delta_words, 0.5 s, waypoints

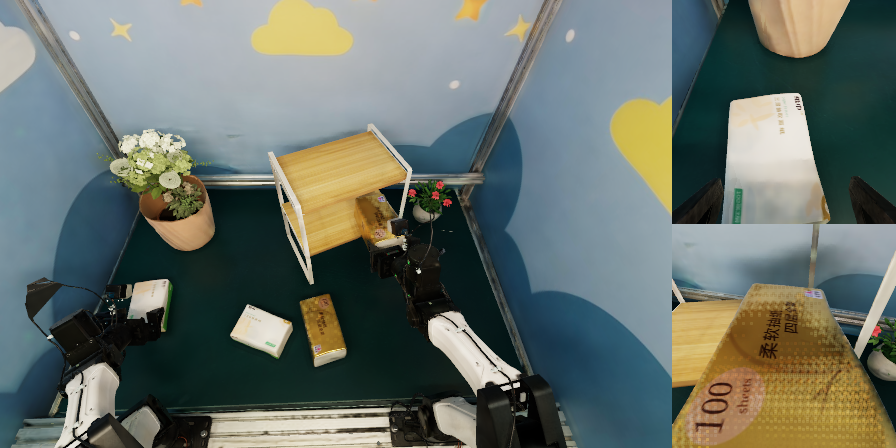R 146 684 484, -30 28 91, 95 -1 31, 75. L -466 806 340, -2 57 82, 100 -1 3, 92. Camera 893, 2 79 62, 100 -3 0

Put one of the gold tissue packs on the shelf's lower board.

R left 28 up 5 away 82 tipaway 3 tipleft 2 close 20 L tipaway 0
